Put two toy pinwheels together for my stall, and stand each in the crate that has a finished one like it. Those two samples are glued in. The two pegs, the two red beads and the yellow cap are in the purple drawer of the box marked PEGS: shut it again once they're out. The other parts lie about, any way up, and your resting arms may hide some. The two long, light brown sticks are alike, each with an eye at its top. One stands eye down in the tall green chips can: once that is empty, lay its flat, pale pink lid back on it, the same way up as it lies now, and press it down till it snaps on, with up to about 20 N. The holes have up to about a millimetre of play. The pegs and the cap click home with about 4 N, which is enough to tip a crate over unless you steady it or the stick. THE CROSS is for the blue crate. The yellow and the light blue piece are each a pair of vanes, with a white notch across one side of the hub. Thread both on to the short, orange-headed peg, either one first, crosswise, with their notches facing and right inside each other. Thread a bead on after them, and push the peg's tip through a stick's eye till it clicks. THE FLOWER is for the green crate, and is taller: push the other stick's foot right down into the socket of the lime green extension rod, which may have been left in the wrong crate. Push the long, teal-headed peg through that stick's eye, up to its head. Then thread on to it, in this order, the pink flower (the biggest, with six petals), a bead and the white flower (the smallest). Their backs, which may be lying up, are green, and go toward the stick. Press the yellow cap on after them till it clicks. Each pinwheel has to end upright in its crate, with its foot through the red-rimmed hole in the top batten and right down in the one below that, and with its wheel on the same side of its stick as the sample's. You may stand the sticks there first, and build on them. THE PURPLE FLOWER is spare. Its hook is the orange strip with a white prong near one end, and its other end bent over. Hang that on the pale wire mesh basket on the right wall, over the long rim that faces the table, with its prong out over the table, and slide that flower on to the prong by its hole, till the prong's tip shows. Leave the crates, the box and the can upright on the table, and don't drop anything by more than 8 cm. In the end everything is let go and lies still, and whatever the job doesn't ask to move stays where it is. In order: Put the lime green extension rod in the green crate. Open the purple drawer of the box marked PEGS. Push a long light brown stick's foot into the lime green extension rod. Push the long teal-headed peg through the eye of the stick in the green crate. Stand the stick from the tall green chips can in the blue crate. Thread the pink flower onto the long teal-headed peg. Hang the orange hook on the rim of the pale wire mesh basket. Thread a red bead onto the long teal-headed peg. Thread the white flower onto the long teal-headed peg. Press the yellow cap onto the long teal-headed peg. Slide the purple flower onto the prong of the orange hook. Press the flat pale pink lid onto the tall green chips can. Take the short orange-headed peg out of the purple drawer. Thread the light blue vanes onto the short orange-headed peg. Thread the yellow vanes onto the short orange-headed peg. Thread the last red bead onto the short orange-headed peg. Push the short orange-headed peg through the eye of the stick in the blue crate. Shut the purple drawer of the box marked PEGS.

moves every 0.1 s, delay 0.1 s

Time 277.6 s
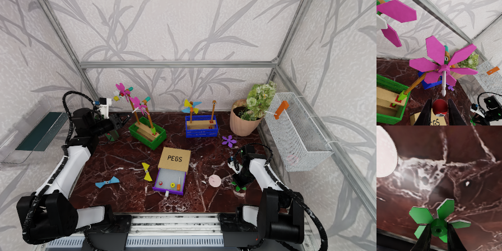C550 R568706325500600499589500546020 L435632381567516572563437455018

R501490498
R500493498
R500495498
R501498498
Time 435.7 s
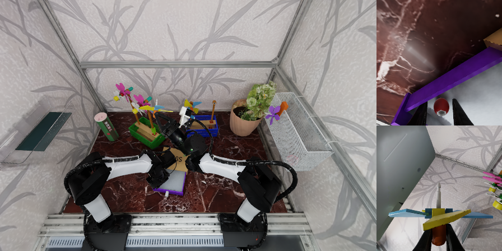C550 R469609359432449552477583551017 L465712329499600500572501569029

L500501501
hold
hold
hold
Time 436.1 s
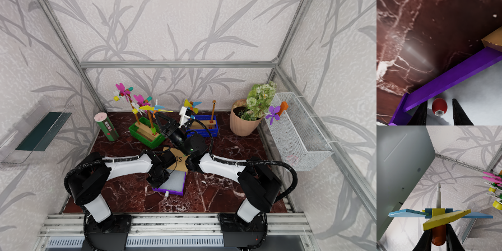C550 R469609359432449552477583551017 L466712329500600501572500569029

L499501500
L498501499
L498501499
L498501499
L498501499
L498501499
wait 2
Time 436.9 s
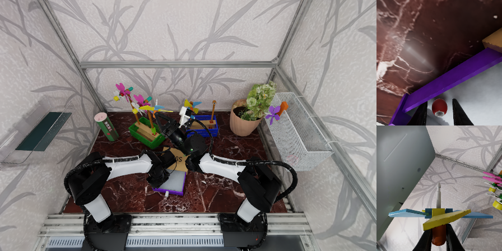C550 R469609359432449552477583551017 L465713329499600501572500570029

hold
hold
R514505502502497496490 L500500500500500501471
R527511504504495491490 L500500500500500501471
R538516504506493487490 L500500500500500501482
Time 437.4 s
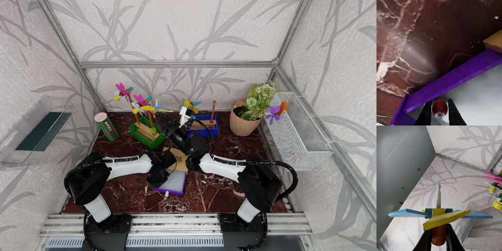C550 R472610360430450551479583552017 L465713330499600501572500570018

R538521498505491484490 L501491500499500500482
R530528490504488482490 L501482500499500500482
R525537485503487480490 L501473500
R520544483502487480490 L499463503499500498490
